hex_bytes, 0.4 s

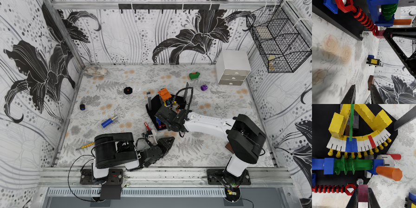R 99 824 397, 10 84 54, 94 -26 23, 15. L 76 854 294, 70 32 64, 24 -95 21, 20. Camera 903, -1 86 52, 100 1 0

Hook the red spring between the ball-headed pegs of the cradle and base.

7EC7EA82F7F2823806FFF800800800800800800C73
